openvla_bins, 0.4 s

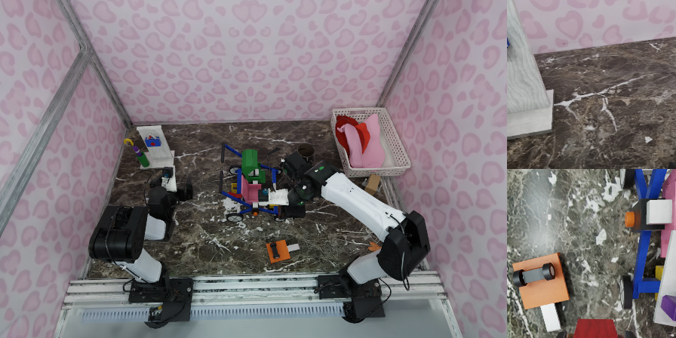R 92 138 898, -37 53 76, 1 -82 58, 35. L -289 32 1036, 2 -67 74, 100 6 3, 95. Camera 986, 0 -55 -83

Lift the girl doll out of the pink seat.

157 148 140 129 128 127 0 128 128 128 128 128 128 254
